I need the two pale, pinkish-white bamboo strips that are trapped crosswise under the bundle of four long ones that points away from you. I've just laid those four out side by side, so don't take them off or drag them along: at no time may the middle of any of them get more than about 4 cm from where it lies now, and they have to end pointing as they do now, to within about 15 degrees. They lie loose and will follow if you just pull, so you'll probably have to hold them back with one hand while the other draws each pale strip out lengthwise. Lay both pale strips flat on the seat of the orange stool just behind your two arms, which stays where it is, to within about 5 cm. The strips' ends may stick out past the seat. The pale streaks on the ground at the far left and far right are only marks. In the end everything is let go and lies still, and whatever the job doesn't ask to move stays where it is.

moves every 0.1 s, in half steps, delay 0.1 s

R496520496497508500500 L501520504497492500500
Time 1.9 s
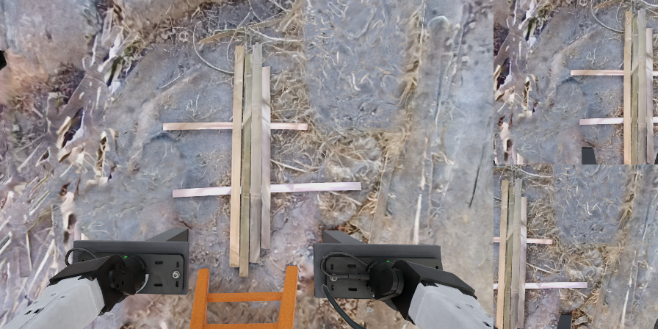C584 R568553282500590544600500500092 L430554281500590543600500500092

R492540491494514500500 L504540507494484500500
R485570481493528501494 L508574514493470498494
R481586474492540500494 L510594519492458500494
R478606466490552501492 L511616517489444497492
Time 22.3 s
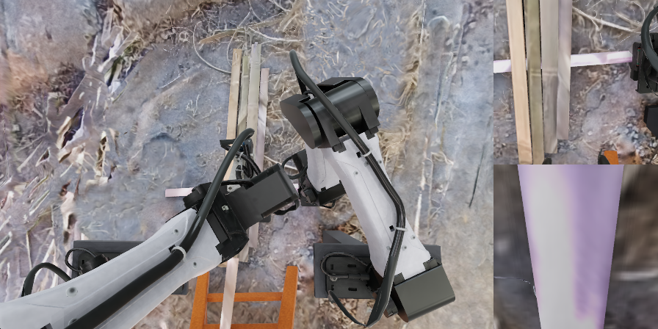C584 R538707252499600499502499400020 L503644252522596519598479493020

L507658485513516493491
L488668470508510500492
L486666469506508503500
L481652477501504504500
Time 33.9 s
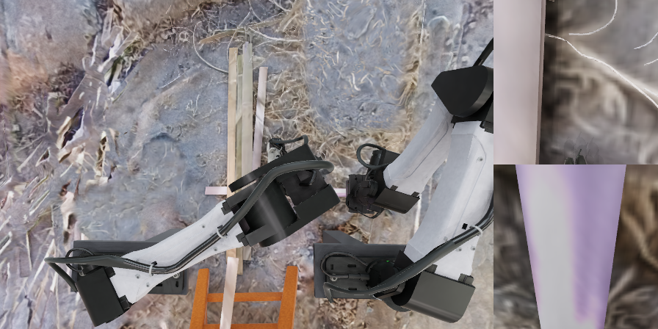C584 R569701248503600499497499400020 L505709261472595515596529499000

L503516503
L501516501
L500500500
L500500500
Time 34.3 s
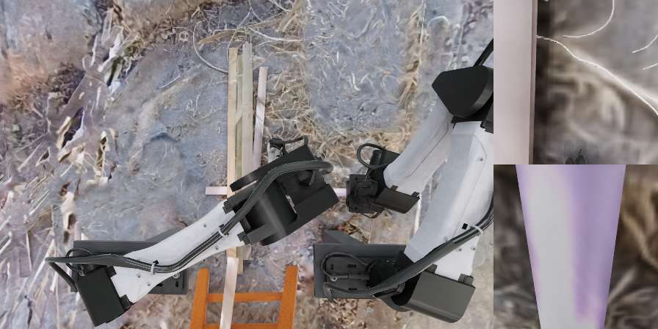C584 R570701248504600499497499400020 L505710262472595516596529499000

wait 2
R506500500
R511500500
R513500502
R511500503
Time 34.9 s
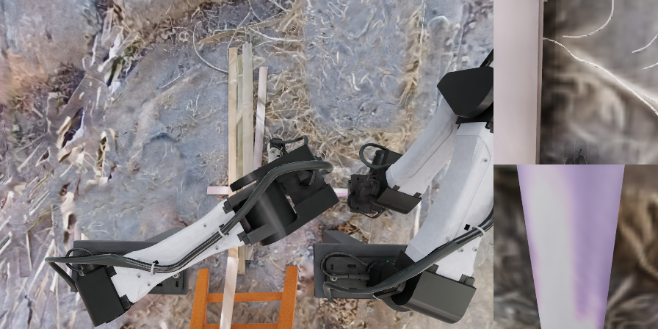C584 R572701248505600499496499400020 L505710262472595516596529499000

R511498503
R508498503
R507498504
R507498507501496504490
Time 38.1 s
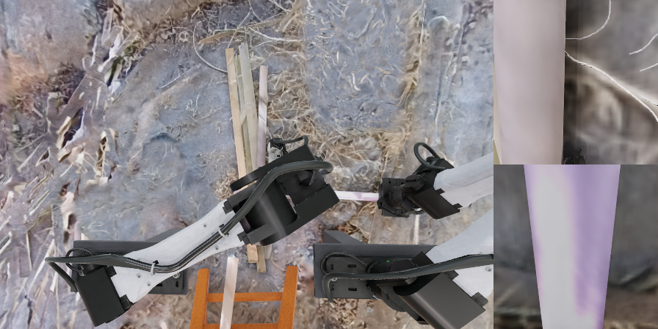C584 R593701244508599493493493400020 L505710262472595516596529499000

R502494525514492512490 L497500497
R504494527514492512490
R501494530514490512490 L497500497
R501494530514490512490 L497500497
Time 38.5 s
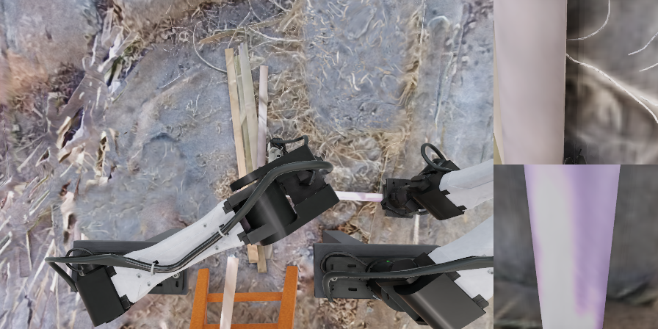C584 R596702244508599493493493400020 L506710262472595516596528499000

R501494530514490512490 L497500497
R501494530514492512490 L497500497
R501494530514492512490 L497500497
R504494530514492512490 L496500496
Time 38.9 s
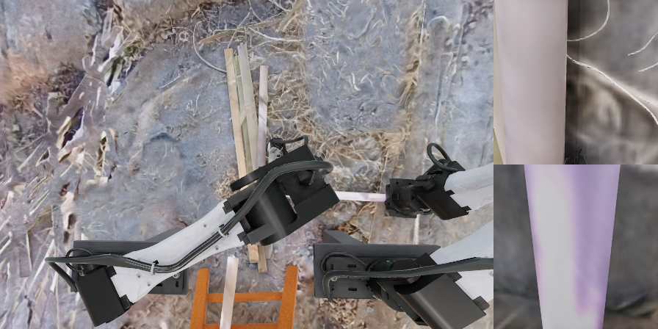C584 R598702244508599492493493401020 L506710262472595516596528499000

R502492531514492512490 L497500497
R504492533515492510490 L496500496
R504492533517492512490 L496502496
R502494531517492512490 L496500496
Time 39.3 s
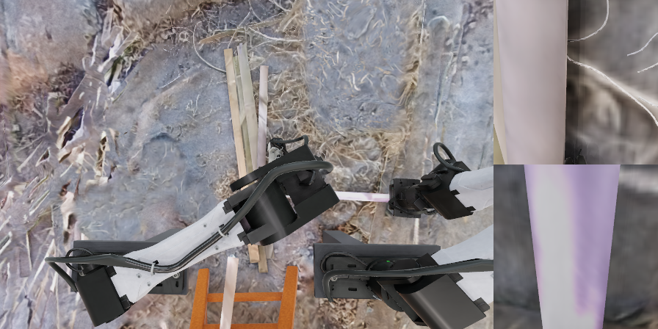C584 R600702243508599491493492401020 L506710262472595516596528499000

R504494533517492512490 L496500496
R505494534517492512490 L496500496
R504492535517492512490 L496500496
R504492535517492512490 L496500496
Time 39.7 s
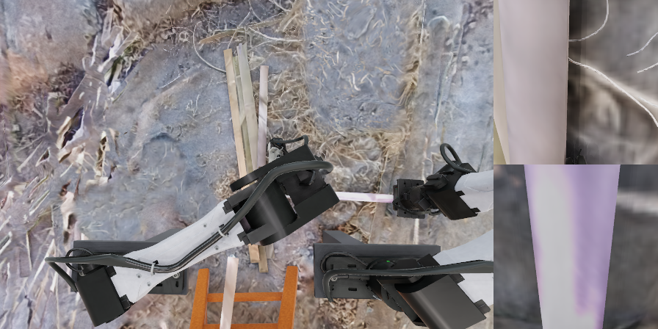C584 R603702243508599491493491401020 L506710262472595517596528499000

R504492535518492510490 L496500496
R502492534518492510490 L496500496
R502492534518492510490 L496500496
R507494535518492510490 L496500496
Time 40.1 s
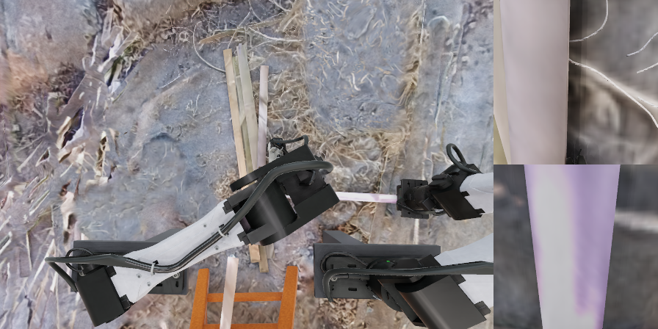C584 R605702243508599491493492401020 L506710262472595517596528499000

R504494535517492512490 L496500496
R504494535517492512490 L496500496
R502494534517492512490 L496500496
R501494533517494512490 L496500496
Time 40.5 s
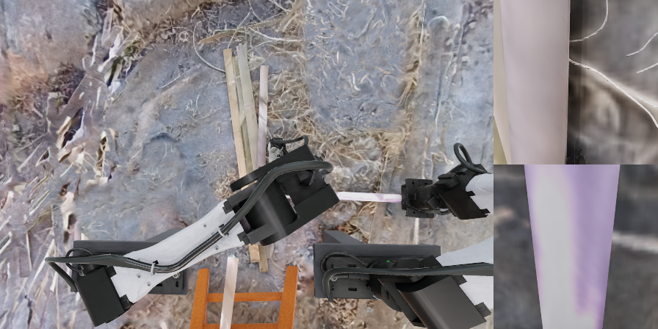C584 R608702243508599491494491401020 L506710262472595517596528499000

R501494533518494510490 L496500496
R502494534518494510490 L496500496
R502492534518494510490 L496500496
R504492535518494510490 L496500496
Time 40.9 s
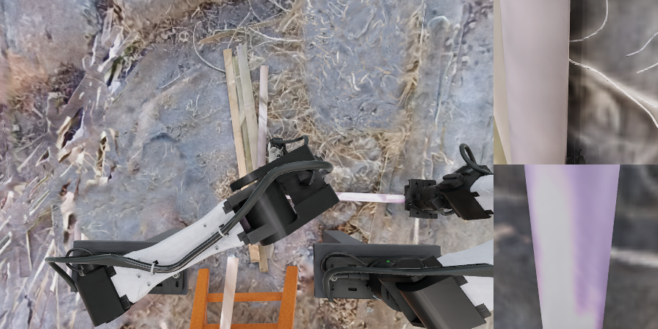C584 R611702243508599491494491401020 L506710262472595517596528499000

R504492535518494510490 L496500496
R504494535518494510490 L496500496
R504494535518494510490 L496502496
R505494537518494510490 L496500496
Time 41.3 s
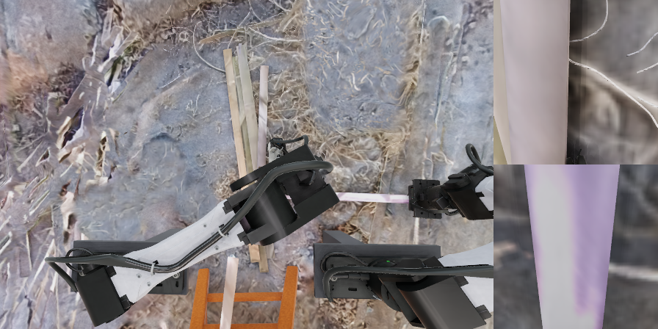C584 R613702243508599490494491401020 L506710262472595517596528499000

R505494537520494512490 L496500496
R505494537520494512490 L496500496
R504492535521494510490 L496500496
R501492535521494510490 L496500496
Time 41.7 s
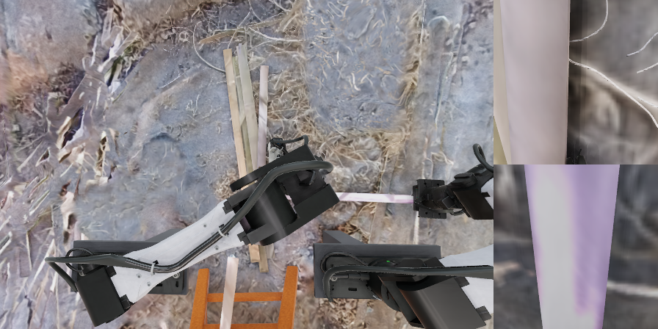C584 R616702243507599490495491401020 L506710262472595517596528499000

R502494537520494512490 L496500496
R505494540520494509490 L496500496
R502494540521494510490 L496500496
R502494537521496510490 L496500496
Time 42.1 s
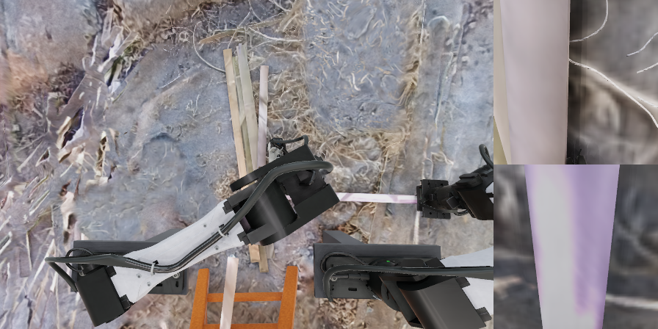C584 R618702242507599490495491401020 L506710262472595517596528499000

R507494538521494510490 L494500497
R504494538520494509490 L496500496
R504494538520494509490 L496500496
R505494537518496510490 L496502496
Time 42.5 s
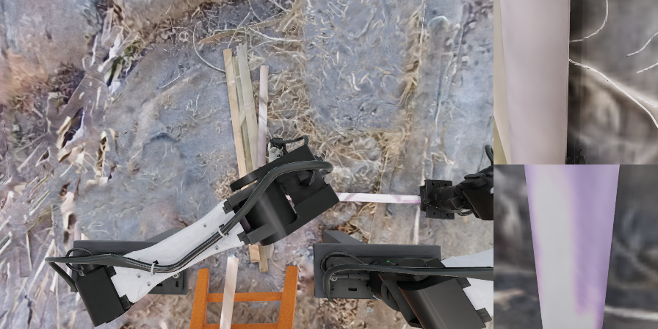C584 R621702243507599490495491401020 L506710262472595517596528499000

R507494538520496509490 L496500496
R505494537521496510490 L496500496
R504494535521494510490 L496500496
R505494537521494510490 L496500496
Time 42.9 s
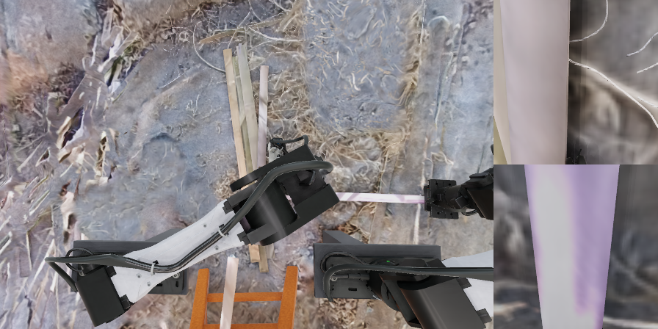C584 R624702242508599490495490401020 L506710262472595517596528499000

R504496538521494510490 L496500496
R502496540520494512490 L496500496
R499496537520494512490 L496500496
R492496535520496512490 L496500496
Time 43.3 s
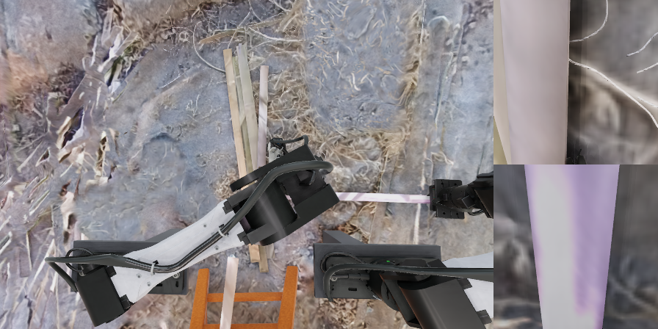C584 R627702243508599490495491401020 L506710262472595517596528499000

R485498534520496512490 L496500496
R483498537520494512490 L496500496
R483498537520494512490 L496500496
R483498537520494512490 L496500496
R483498537520496512490 L494500497
R483498537520496512490 L496500496
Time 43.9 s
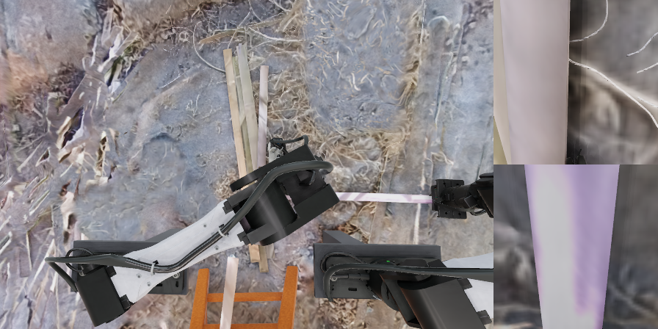C584 R628702243508599490495491401020 L506710262472595517596528499000

R483498534520496512490 L496500496
R484498532517496509490 L496500496
R487498527515498507490 L496500496
R490498518511500506490 L496500496
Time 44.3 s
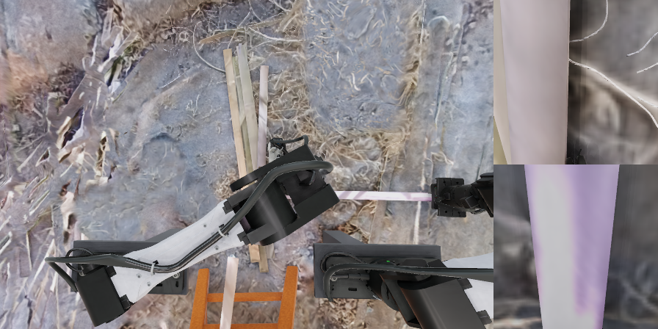C584 R627702245506600495496495400020 L506710262472595517596528499000

R491498511507500504490 L496500496
R494500506 L496500496
R494500500 L496500496
R496500499 L496500496
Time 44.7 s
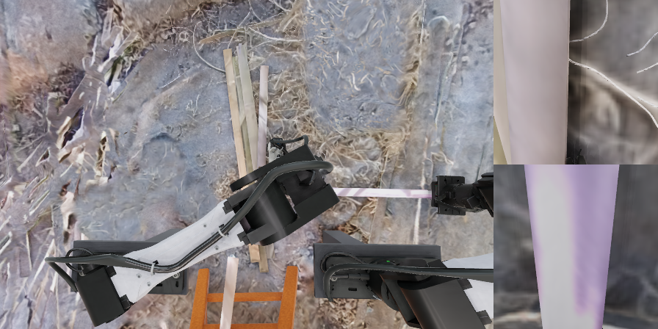C584 R626701247504600499497499400020 L506710262472595517596528499000

R496500496 L496500496
R496500496 L496500496
R496500496 L496500496
R496500496 L496500496
L496500496
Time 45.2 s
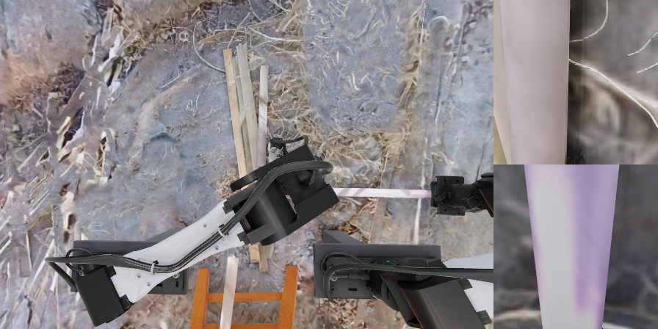C584 R626701247504600499497499400020 L506710262472595517596528499000

L496500496
L496500496
L496500496
L509482494
L521462496
R506472500 L524420499
R513444499500500503490 L528380506
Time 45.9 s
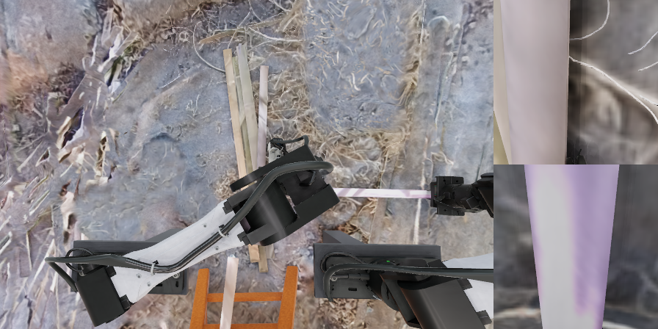C584 R625701246503600499497499400020 L505708261471594516595530498000

R511398509501498501490 L515354516500498494514
R507370518504494501490 L500352520500496492507
R472370549504478501490 L446380522496498490508
R442388578504466501490 L402410528492498489500
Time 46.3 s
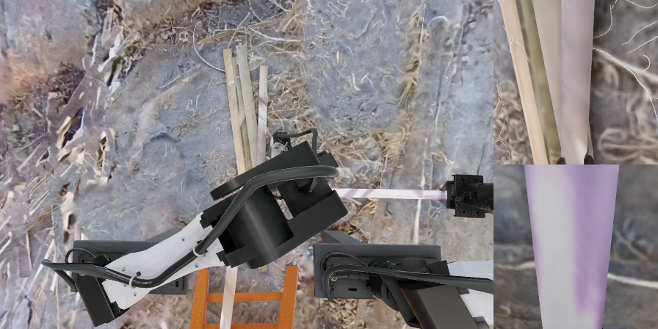C584 R626680248501600498498498400020 L504686263474595516596527498008

R407416605501452504490 L369438532489498489513
R390434610501448504490 L365448531486502488509
R391444612503450503490 L371450528486506486513
R391448612501452504490 L377450531487510484509
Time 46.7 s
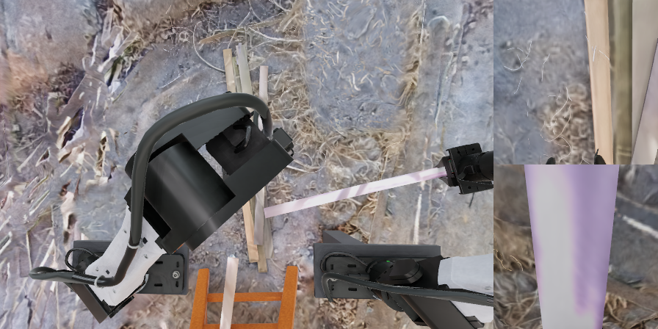C584 R609666266500600498530498404020 L480679268479597509598521504024

R392448613501452504490 L377452531489512483514
R398446622504452501490 L377454531488514481510
R403442633507452499490 L377454531488514481514
R402440634508452500490 L381454535490516479510
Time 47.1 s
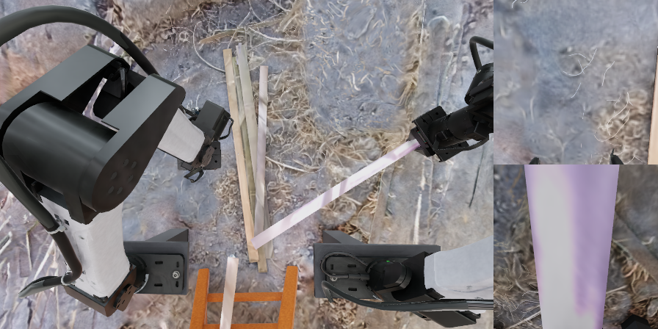C584 R589657283498600494558496418020 L457673272486599502599513507043

R391442623508452500490 L384456535492516480513
R380442611507450502490 L385456531492518480509
R363446586507446502490 L412462530496518482508
R353448570507444502490 L434464547503518483500
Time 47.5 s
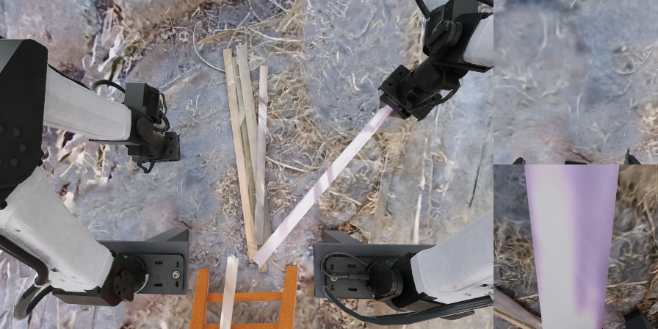C584 R568648300499600494579497438020 L435668274495600494600506507058

R347456526504446501490 L470470543507516487500
R344460501506448503490 L491476537509512492500
R351468464506454503490 L504478527507508493500
R358478432503460503490 L504478527507504496500
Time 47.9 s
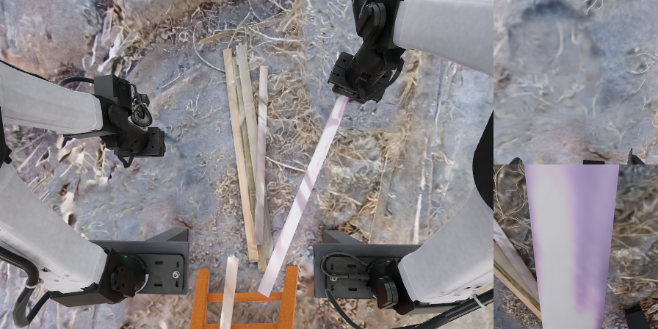C584 R542641300500600495594498465020 L432667276498600494600502501059

R374490396499466501490 L502480525507502496500
R383496385500472503490 L501478527507500496500
R401498373501480501490 L501482524507500496500
R413498364501484501490 L501490516
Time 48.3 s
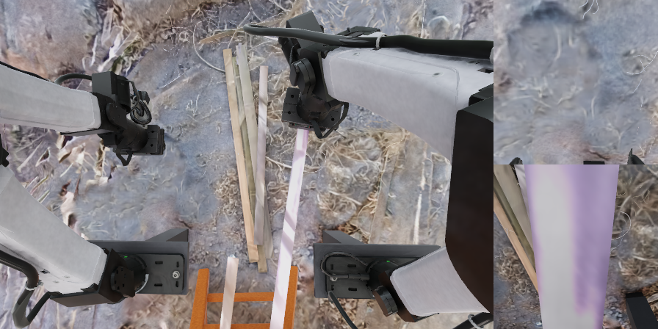C584 R521639280502600495599498488020 L432665279499600497600501500059

R433502353499492501490 L501496504
R444504348499496501490
R461506342499500501490
R470508340
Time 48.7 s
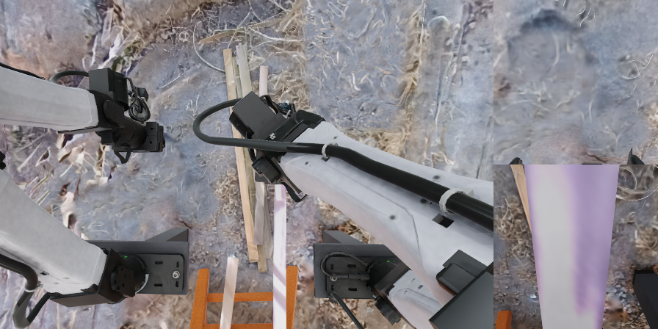C584 R511638254502600496600498499020 L432665279500600497600500500059

R477510338499508501490
R480512338497510500490
R484518337497512500490
R485524339497516500490
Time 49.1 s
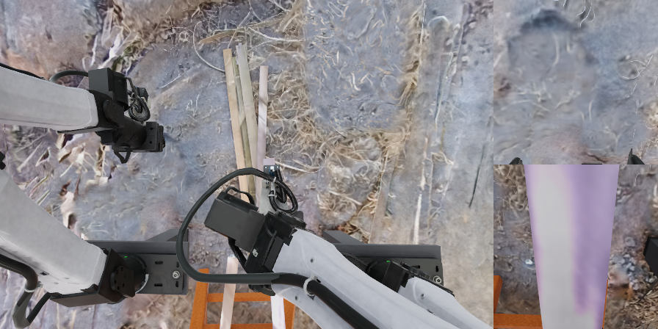C584 R508639226501600497600499507020 L432665279500600497600500500059

R492532346499520499490
R495538354497522497490
R504542387499524493490
R511540417499524490490
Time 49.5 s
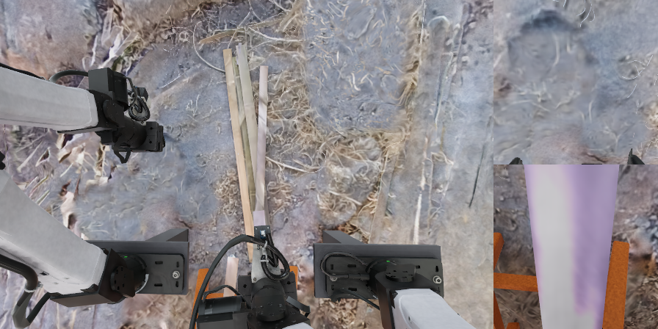C584 R505644200499600496600501508020 L432665280500600497600500500059

R505526456502522493490
R496516479501516496490
R489510491501512499490
R489508494500506500490
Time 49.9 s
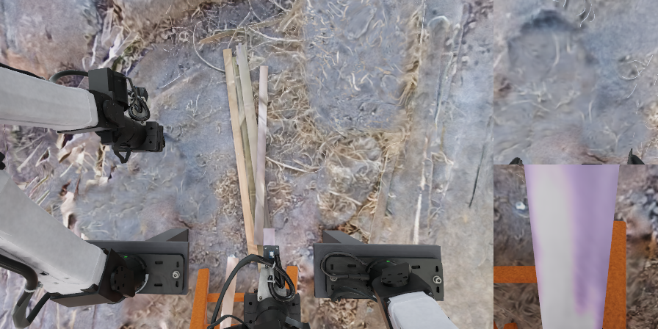C584 R508646196502600497600498500020 L432665280500600497600500500059

R487508493
R489508494
R492506494
R494502497
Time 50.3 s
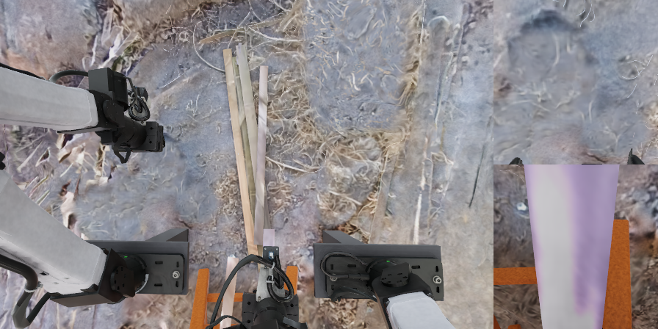C584 R507647195501600497600499499020 L432665280500600497600500500059

R496502499
hold
hold
hold
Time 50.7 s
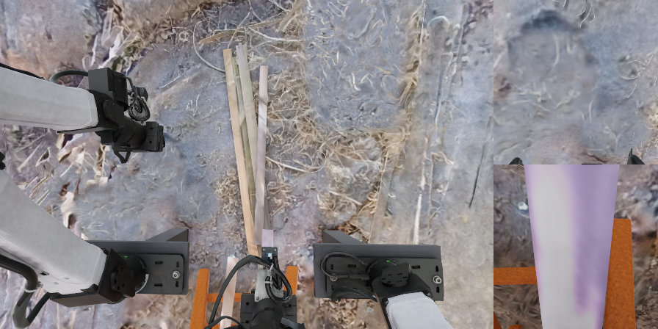C584 R506647195501600497600499499020 L432665280500600497600500500059

hold
R500506500
R500512500
R503514500
R506516503
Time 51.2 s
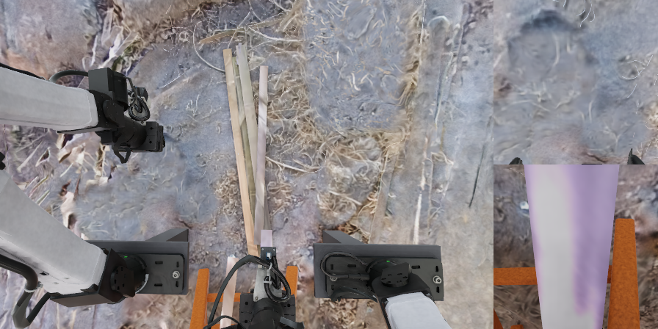C584 R505649194500600496600500499020 L432665280500600497600500500059

R508516503
R510516504
R513518504
R514520506
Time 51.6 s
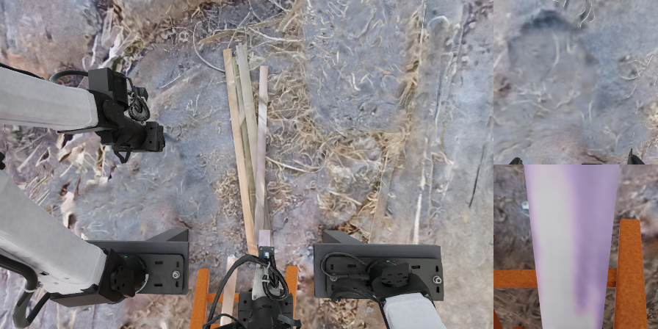C584 R504651194499600496600501499020 L432665280500600497600500500059

R517518506
R500500500500500500490
R500500500
hold
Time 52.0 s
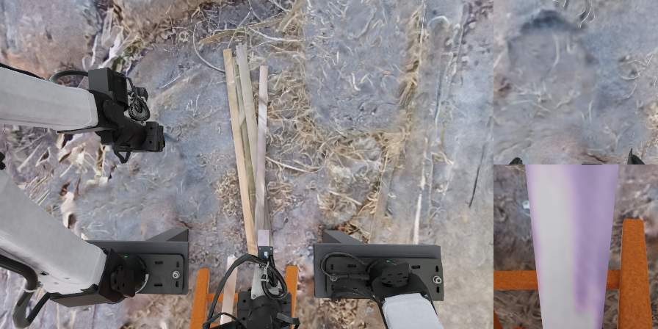C584 R504652194499600496600501499020 L432665280500600497600500500059

hold
R501500501500500500529
R503500500500500500529
R503500500500500500522
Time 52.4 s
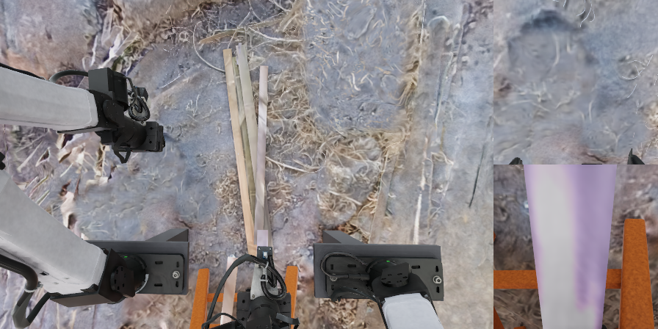C584 R503651194499600495600501499047 L432665280500600497600500500059

hold
hold
hold
R503464503
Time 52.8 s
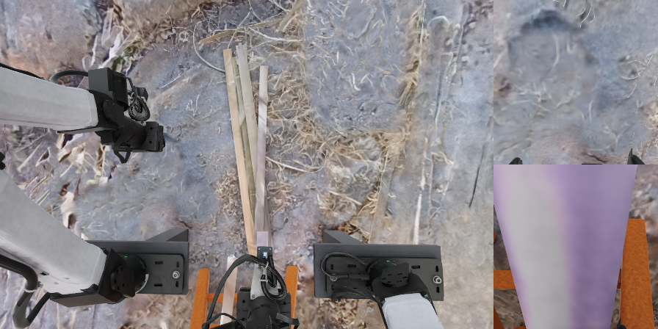C584 R503651194499600495600501499047 L432665280500600497600500500059

R501426504
R490404535
R472404563497500511500
R479434604497498508500
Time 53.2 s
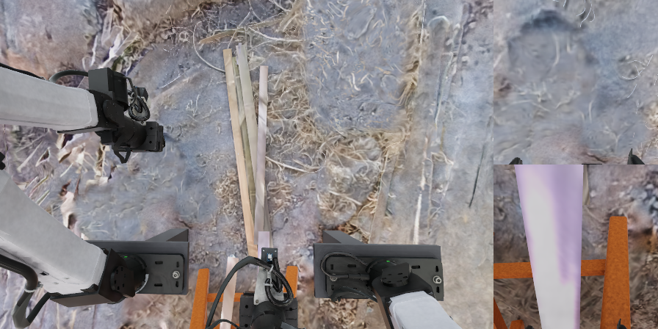C584 R505639199501600496600499496047 L432665280500600497600500500059

R485460626498492507500
R491474634497488506500
R492474636499482504500
R491474629498480507500
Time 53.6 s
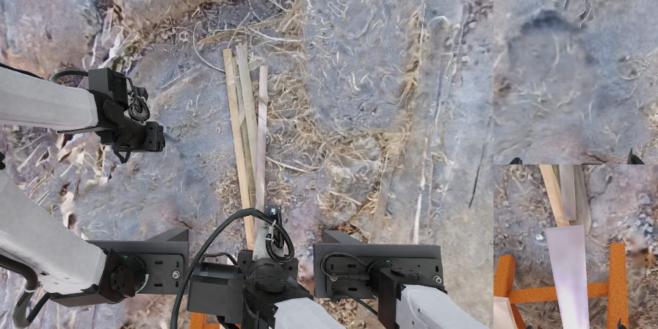C584 R505634221501600495599499490047 L432665280500600497600500500059

R491476623500478506500
R499488576499480501500
R501496535499480501500
R501498510499486501500
